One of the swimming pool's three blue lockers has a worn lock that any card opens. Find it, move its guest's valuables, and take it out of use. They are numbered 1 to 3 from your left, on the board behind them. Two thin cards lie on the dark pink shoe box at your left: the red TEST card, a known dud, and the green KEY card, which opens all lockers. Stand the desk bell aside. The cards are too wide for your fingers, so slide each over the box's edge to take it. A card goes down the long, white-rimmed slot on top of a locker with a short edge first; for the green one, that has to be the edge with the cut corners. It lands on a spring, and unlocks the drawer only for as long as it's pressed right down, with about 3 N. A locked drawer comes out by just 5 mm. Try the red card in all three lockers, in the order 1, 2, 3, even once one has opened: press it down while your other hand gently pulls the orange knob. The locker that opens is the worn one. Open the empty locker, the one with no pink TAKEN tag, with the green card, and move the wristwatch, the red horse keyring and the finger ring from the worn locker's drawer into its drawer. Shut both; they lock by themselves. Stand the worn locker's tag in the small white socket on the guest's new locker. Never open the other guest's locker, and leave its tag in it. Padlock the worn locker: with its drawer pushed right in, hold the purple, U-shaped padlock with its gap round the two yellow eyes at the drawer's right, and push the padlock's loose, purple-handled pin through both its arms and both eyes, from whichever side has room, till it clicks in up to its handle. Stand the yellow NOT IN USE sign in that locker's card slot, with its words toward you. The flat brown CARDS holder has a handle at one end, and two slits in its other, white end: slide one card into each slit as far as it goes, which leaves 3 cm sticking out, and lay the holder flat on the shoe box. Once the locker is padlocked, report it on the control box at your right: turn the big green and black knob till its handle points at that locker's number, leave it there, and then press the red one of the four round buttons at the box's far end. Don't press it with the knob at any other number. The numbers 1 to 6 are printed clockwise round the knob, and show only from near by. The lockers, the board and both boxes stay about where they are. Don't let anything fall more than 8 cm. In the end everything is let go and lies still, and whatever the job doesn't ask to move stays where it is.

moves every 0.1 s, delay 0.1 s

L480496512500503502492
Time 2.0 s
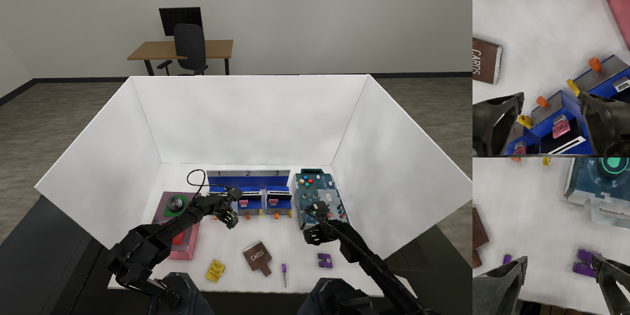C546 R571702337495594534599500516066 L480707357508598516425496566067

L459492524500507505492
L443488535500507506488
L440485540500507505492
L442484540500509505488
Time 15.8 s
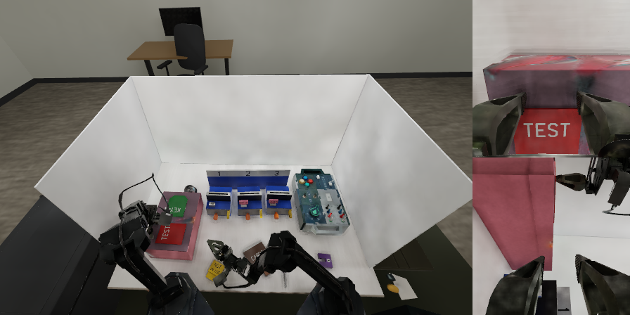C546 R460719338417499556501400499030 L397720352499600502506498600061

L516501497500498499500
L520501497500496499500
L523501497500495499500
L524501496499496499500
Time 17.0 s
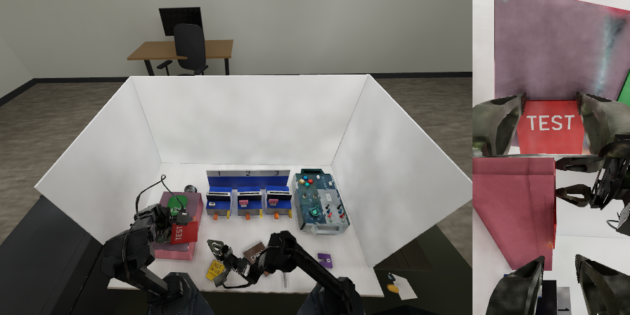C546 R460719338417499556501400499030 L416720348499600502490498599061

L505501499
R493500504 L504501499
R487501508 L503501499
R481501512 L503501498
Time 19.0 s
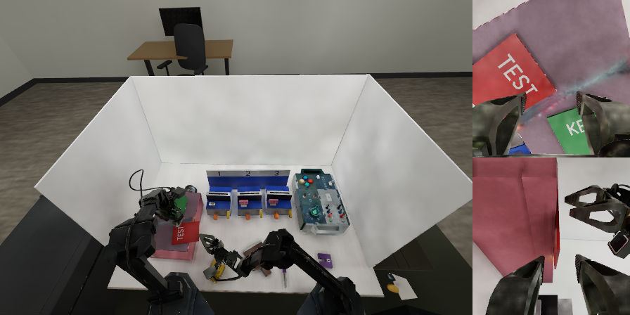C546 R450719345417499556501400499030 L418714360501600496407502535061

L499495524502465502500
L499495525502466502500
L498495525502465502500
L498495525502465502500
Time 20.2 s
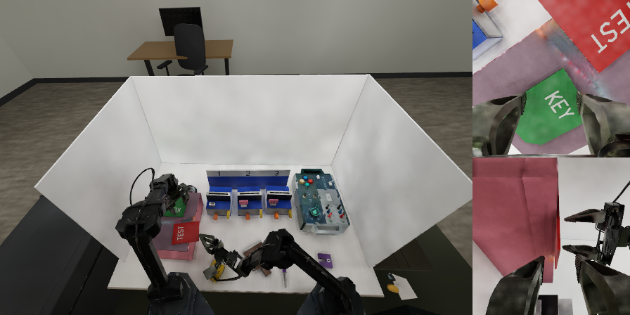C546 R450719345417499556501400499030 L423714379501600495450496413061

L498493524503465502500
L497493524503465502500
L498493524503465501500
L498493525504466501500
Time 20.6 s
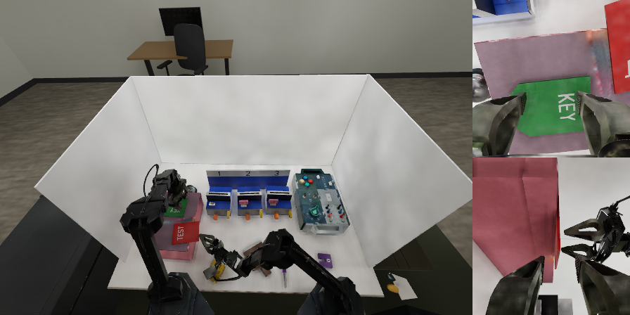C546 R450719345417499556501400499030 L424714385501600496495496400061

L498493524503466502500
L498492524503465502500
L498492523503465502500
L497491524504466502500
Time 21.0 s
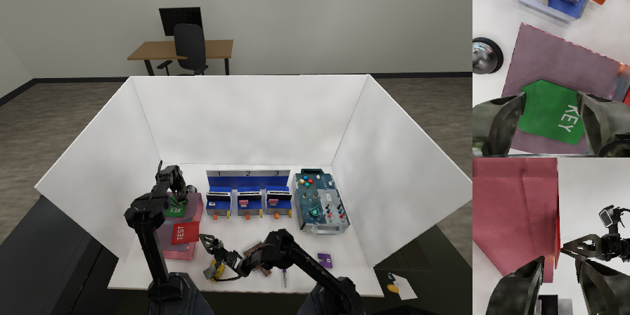C546 R450719345417499556501400499030 L426714391502600497541496409061

L497491524504466501500
L495492517504479501500
L495491511503492501500
L495492508502499502500
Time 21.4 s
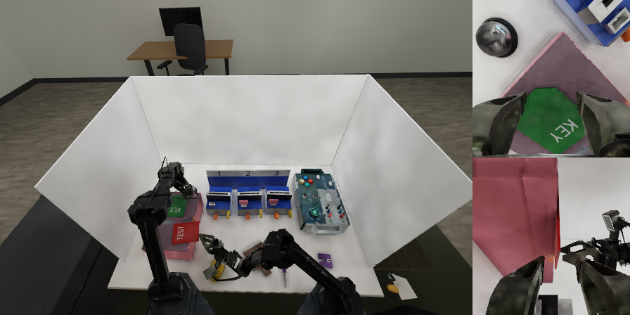C546 R450719345417499556501400499030 L426714395502600498565497424061

L495492507
L494492506503500501500
L494492506503500501500
L495492505
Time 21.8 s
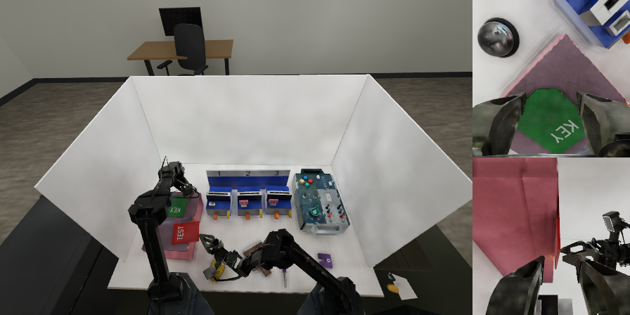C546 R450719345417499556501400499030 L427714396501600498566498424061

L495493504
L496495502
L496496501
L498496500
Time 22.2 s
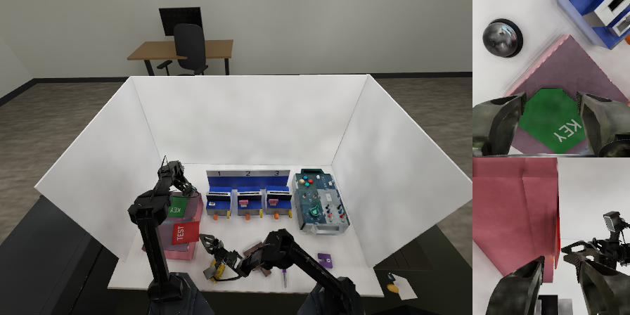C546 R450719345417499556501400499030 L426713397501600499566499425061

L499497501
hold
hold
hold
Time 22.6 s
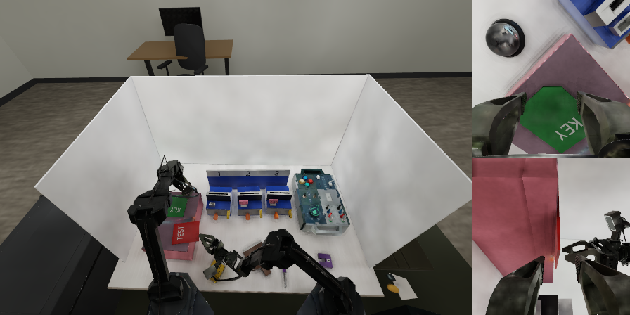C546 R450719345417499556501400499030 L425712397501600500566499425061

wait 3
R496501506500499499500
R490501512
R487501516
R486503515500499499500
R485503512
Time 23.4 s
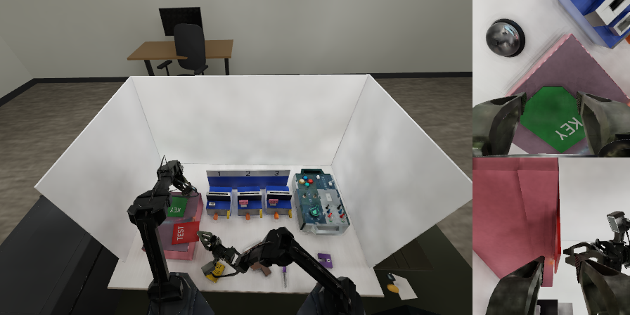C546 R446719349416499555500400499030 L425712397501600500566499425061

R483502510
R489502506
R495500503
R498501500
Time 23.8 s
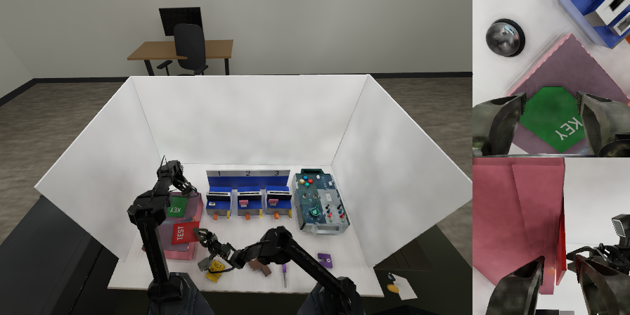C546 R442720352416500554500400499030 L425712397501600500566499425061

hold
hold
hold
R500501500500500500470
R500500501500500500470
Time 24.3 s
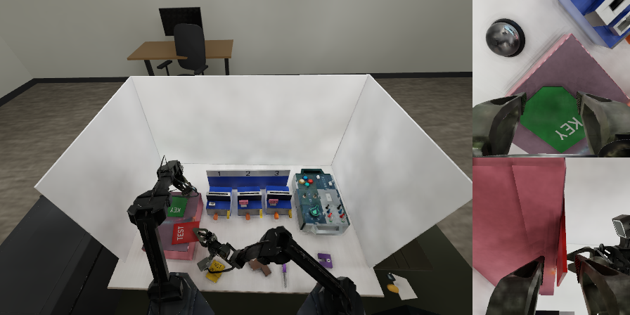C546 R442720352416500554500400499023 L425712397501600500566499425061

R500500501500500501484
hold
hold
hold
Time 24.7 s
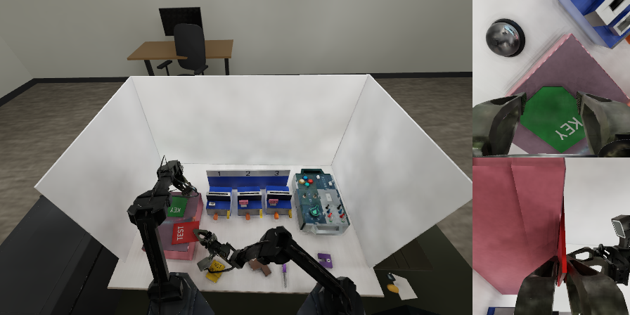C546 R442720352416499554500400499003 L425712397501600500566499425061

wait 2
R505493498
R508484495
R515467490503489499498
R520451487508478498498
R522443496512474499498
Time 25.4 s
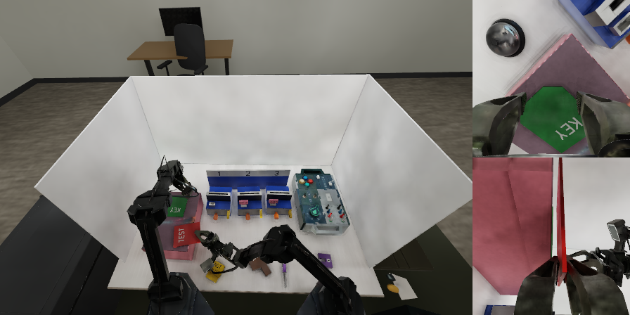C546 R445713348410500543498400496003 L425712397501600500566499425061

R524446502515474499498
R521452513518475498498
R519458522521476497498
R517462533526478496498
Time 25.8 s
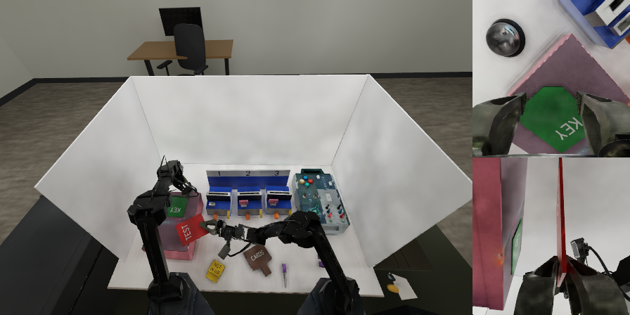C546 R453699353401498513499403477003 L425712397501600500566499425061

R515463538529479495498
R513466538531482493498
R511467535532483491498
R510468533532485490498
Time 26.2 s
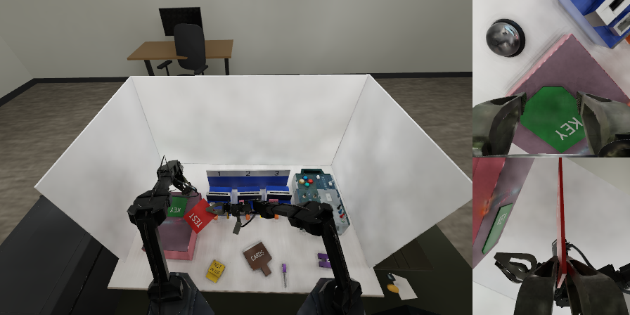C546 R459692365400506492499414450003 L425712397501600500566500425061

R510468532533487489498
R510470532533489488498
R509471531533490487498
R507476533533491485498
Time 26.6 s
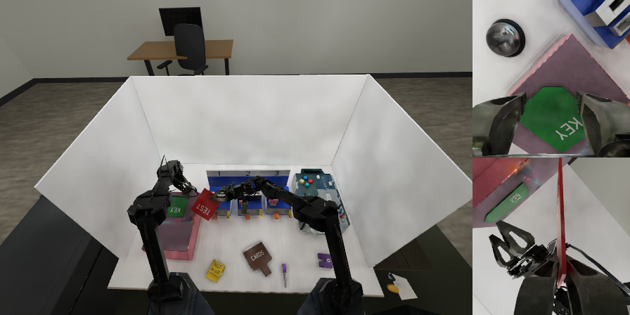C546 R464685377407530481497441419003 L425712397501600500566500425061

R506482534532493483498
R504494535531494481498 L500511499
R501505537530495480498 L500520499
R499512535528495480498 L500524498
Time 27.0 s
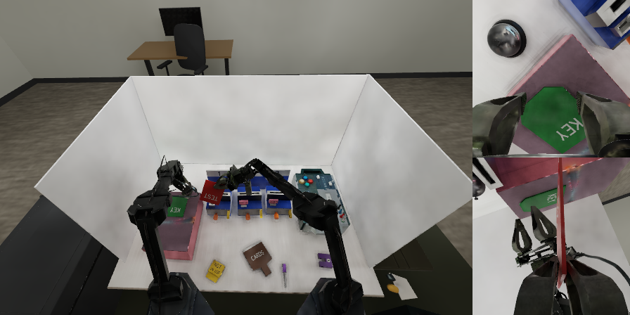C546 R467683388417554488494470405003 L425713398501600501566501425061

R496515531526496481498 L501525494
R494515518518497488498 L501521494
R493515507510498495498 L501518494
R493507501505498499498 L501514495
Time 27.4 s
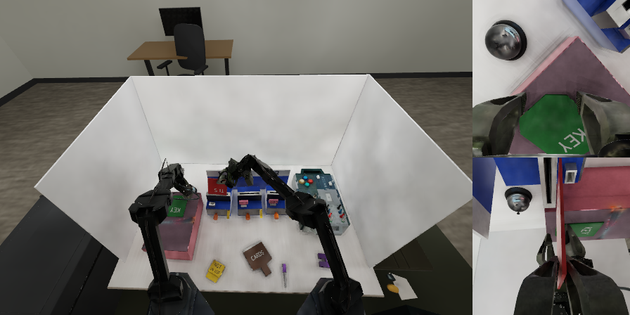C546 R468692398431573501493495400003 L425718398501600502566501425061

R494499500504498500498 L501511494
R494497498503498501498 L501509494
R493497498503498501498 L501508494
R494497498503498501498 L501508494
R494498498 L502508494
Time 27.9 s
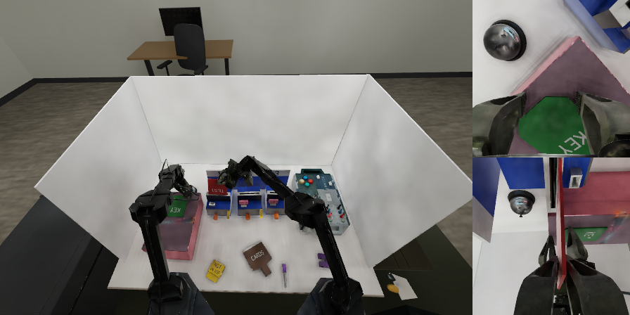C546 R468693399431573502494497400003 L425719398501600502566501425061

R495497498 L501507495
R496498498 L501505497
R498498498 L500504498
R498498499 L501505497
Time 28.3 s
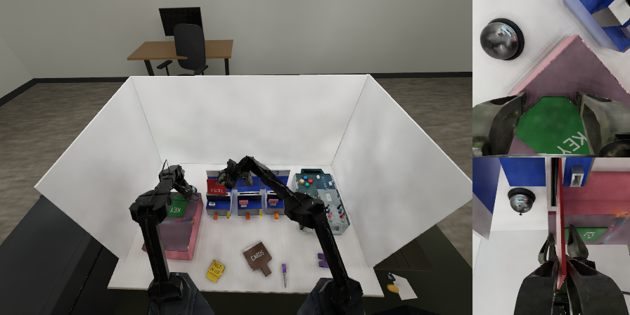C546 R467693398431572503495499400003 L425720397501600501566501425061

R499498500 L500505497
R500498500 L500505497
L500505497
R501498500 L501505497
R501498500 L500505497
R501498501 L500505497
R501498501 L500505497
R501498501 L501505497
R501498501 L500504498
L501505497
L499503496
L497501495498499500500
L496501492
L494501491
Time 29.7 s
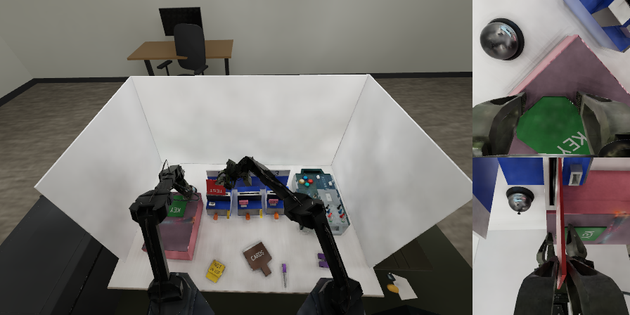C546 R467693398431572502495498400003 L425720397501600501566500425061

L491501488499497500500
L488500485499495500500
L485501482499492500500
L482500481499490501500
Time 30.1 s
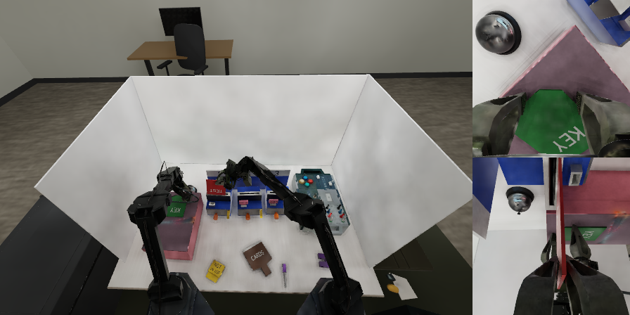C546 R467693398431572502495498400003 L423720394501600501569500428061

L481500480499489501500
L482500479499489500500
L482501478499488500500
L483501477499488500500
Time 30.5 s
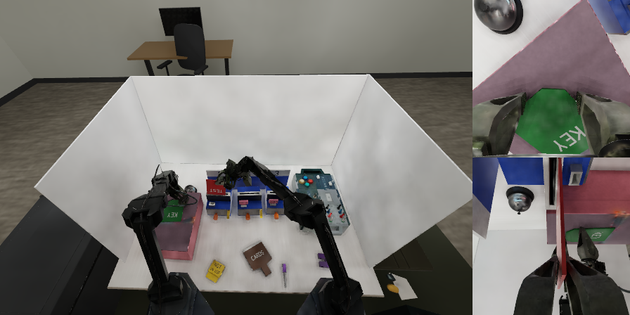C546 R467692398431572502495499400003 L418720388501600500578499437061

L484500477499489501500
L485500477500489501500
L486500477500488500500
L487501477500489500500
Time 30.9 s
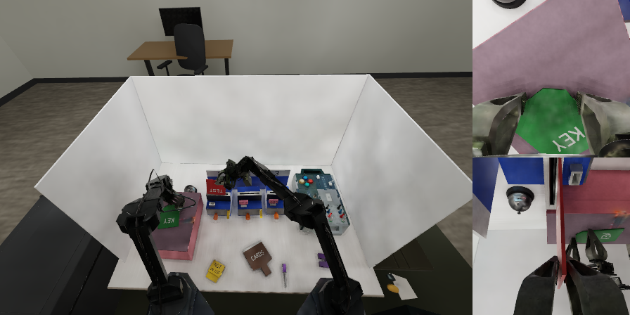C546 R466692398431572502495499400003 L415720382501600501584500446061

L488501476499489500500
L489500476499489500500
L490500475499488500500
L490501474499488500500
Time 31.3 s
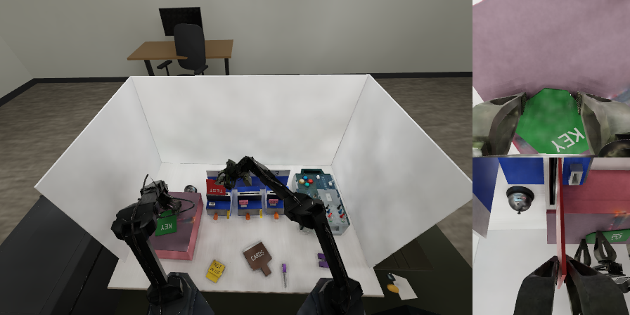C546 R466692398431572502495499400003 L411720375501600501591499458061

L493501480500491500500
L495500486500494500500
L497501491499497500500
L498501495
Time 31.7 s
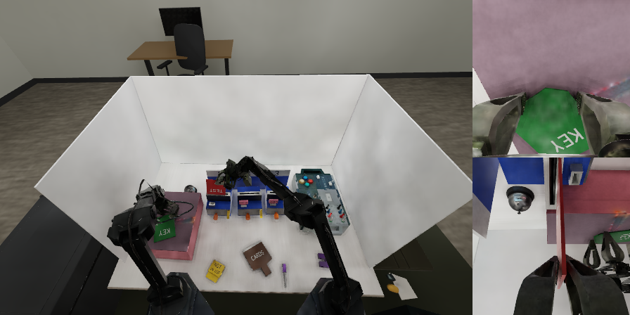C546 R466692398431572502495499400003 L409720369501600501594499467061

L498501496
L498501496
L498501496
L498501496
L499489500
L500478503
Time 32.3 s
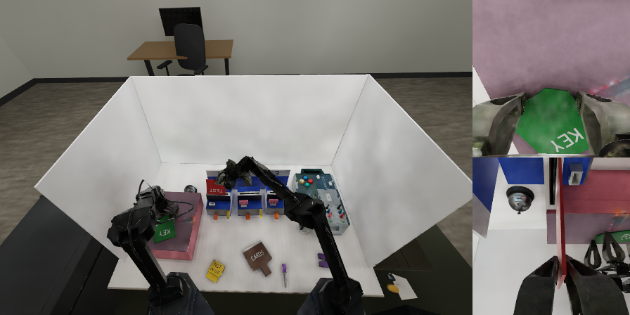C546 R466692398431572502495499400003 L409720368501600499595499467061

L494479502500513501500
L487486500501528501500
L481492497502536501500
L479493496502537501500
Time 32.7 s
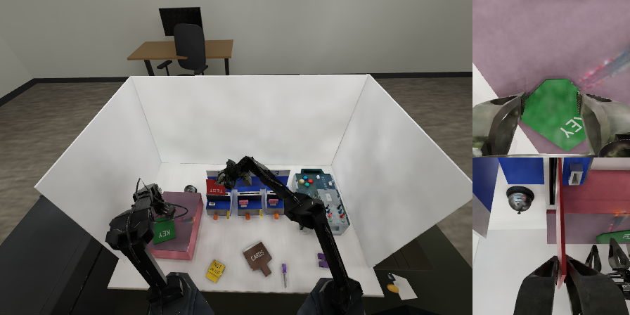C546 R466692398431572502495499400003 L407716366501600498585498447061

L480494495502537501500
L481495494502538501500
L481495493501538501500
L481496492501538501500
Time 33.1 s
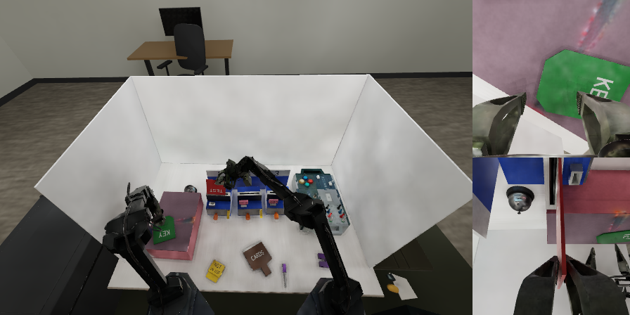C546 R466692398431572502495499400003 L399715363501600498544498410061

L481497492501537501500
L481498492501537501500
L486508495501526501500
L492519499501516501500
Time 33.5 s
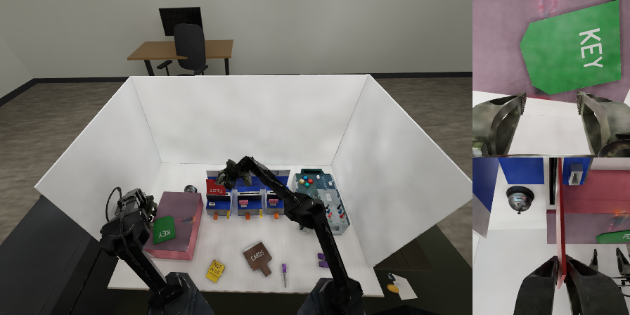C546 R466692398431572502495499400003 L393715360500600499501499400061

L496520502501507500500
L499516502500503500500
L500509502
L500505502
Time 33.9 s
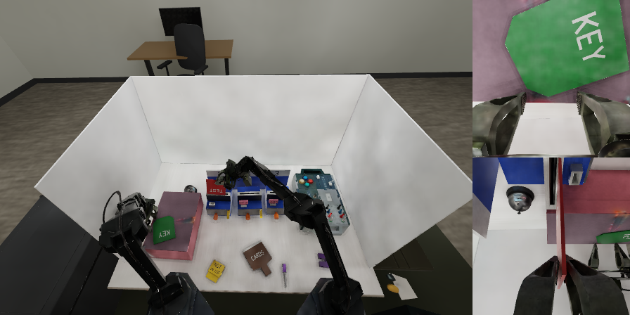C546 R466692398431572502495499400003 L392720359500600499495499400061

L500505502
L500505502
L499505502
L500505502
L500505502
L500505503
L499505502
L500505502
L500505502
L500505502
L500505502
L500505503
L500505502
L500505502
L502503503500508500500
L504500505500514500500
L506500506500516500500
L508501507500515500500
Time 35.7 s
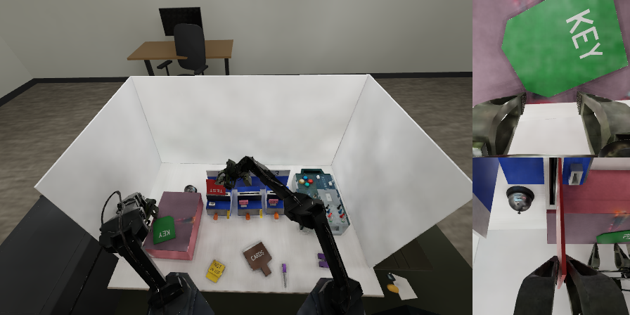C546 R466692398431572502495499400003 L392720360500600499484499401061

L507500507501510501500
L506500505501505500500
L506500503501503500500
L506500503
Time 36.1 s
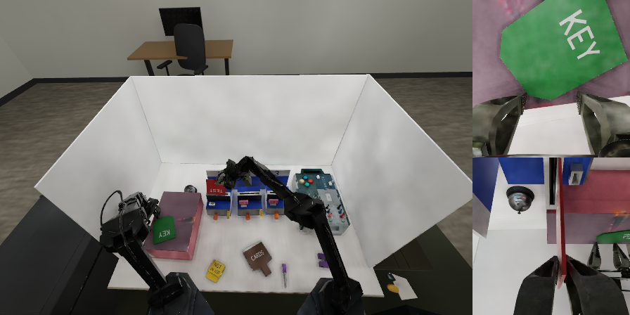C546 R466692398431572502495499400003 L393720360500600499477499403061

L508500499501498500500
L509500495500494500500
L510500491500490500500
L510500488501487500500
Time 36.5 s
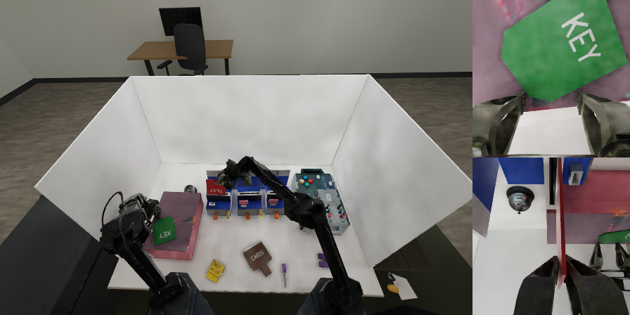C546 R466692398431572502495499400003 L395720358500600499485499401061

L511500487501485500500
L511500486501484500500
L512500487501484500500
L513500487501484500500
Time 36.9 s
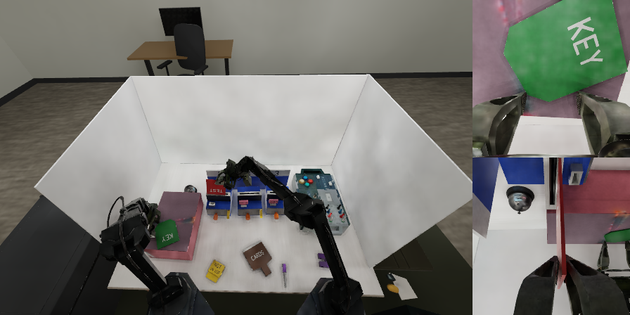C546 R466692398431572502495499400003 L398720353500600499503499400061

L514501488501484500500
L514501490500486500500
L511501495500491500500
L510501496500493499500
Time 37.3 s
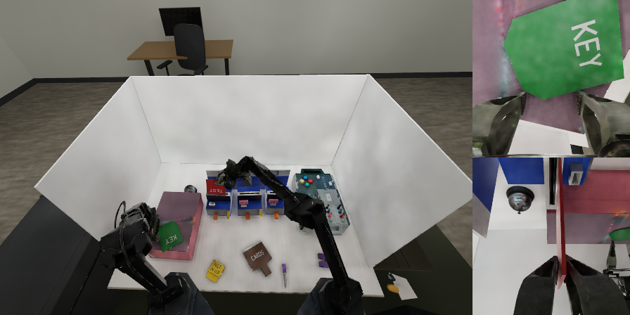C546 R466692398431572502495499400003 L402720347500600499525499403061

L510501496501494499500
L509501497501494500500
L509500498500494500500
L510501498500494499500
